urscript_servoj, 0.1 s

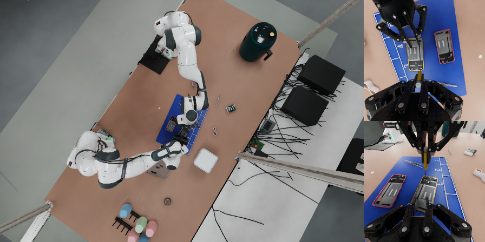R joints 5 42 28 -111 53 147 -125, 483 -85 20, -18 69 -70, 97 26 0, 30. L joints -37 37 -13 -93 9 128 45, 470 28 91, -3 1 -100, -99 12 3, 14. Camera 513 -136 1423, -7 10 -99, 84 54 0
servoj([0.0809, 0.7303, 0.4899, -1.9300, 0.9309, 2.5587, -2.1903]) # right
rq_move(169) # right
servoj([-0.6407, 0.6489, -0.2250, -1.6249, 0.1535, 2.2389, 0.7784]) # left
rq_move(214) # left

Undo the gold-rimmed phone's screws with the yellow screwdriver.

servoj([0.0849, 0.7350, 0.4859, -1.9300, 0.9280, 2.5649, -2.1888]) # right
rq_move(170) # right
servoj([-0.6484, 0.6451, -0.2134, -1.6297, 0.1439, 2.2431, 0.6384]) # left
rq_move(255) # left
